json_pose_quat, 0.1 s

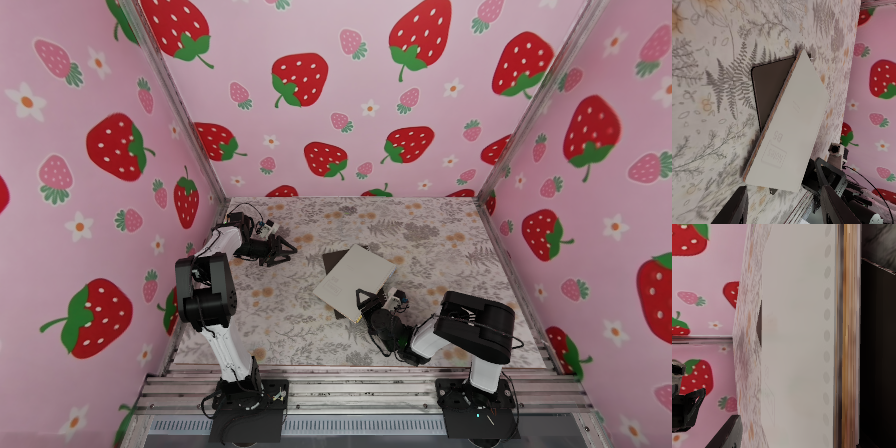R 262 -14 43, 84 40 -36, -24 -33 -91, 60. L 381 225 127, 18 -82 -55, 4 -55 83, 48. Camera -113 68 887, 63 0 -77, 0 -100 -1
{"right": {"position": [0.262, -0.014, 0.043], "rotation": [0.445, -0.737, 0.372, -0.348], "gripper": 0.060}, "left": {"position": [0.381, 0.225, 0.127], "rotation": [0.469, 0.879, 0.059, 0.069], "gripper": 0.048}}

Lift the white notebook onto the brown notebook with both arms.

{"right": {"position": [0.267, -0.007, 0.050], "rotation": [0.414, -0.774, 0.363, -0.312]}}
